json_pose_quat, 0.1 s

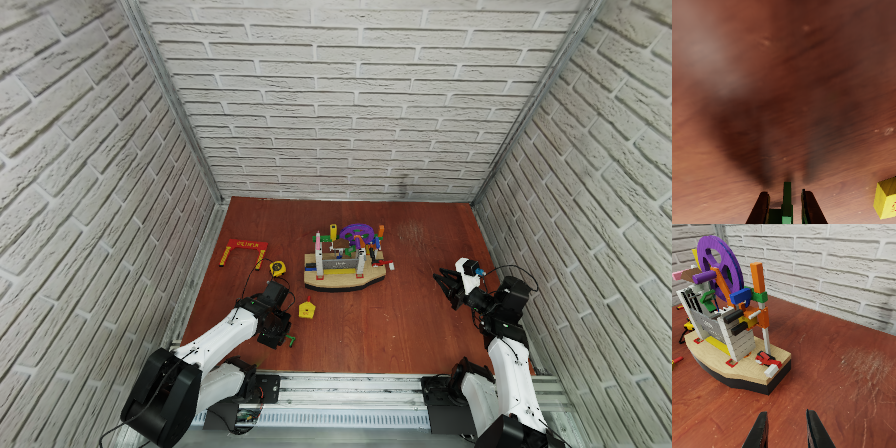R 266 -257 209, 75 63 -22, 64 -77 0, 25. L 147 208 21, 5 -22 -98, 92 -36 13, 21. Camera -107 56 915, 62 -1 -79, 1 -100 2
{"right": {"position": [0.266, -0.257, 0.209], "rotation": [0.214, -0.734, -0.267, -0.586], "gripper": 0.025}, "left": {"position": [0.147, 0.208, 0.021], "rotation": [0.105, 0.824, 0.556, -0.039], "gripper": 0.021}}

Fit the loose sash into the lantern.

{"left": {"rotation": [0.105, 0.824, 0.555, -0.040], "gripper": 0.017}}
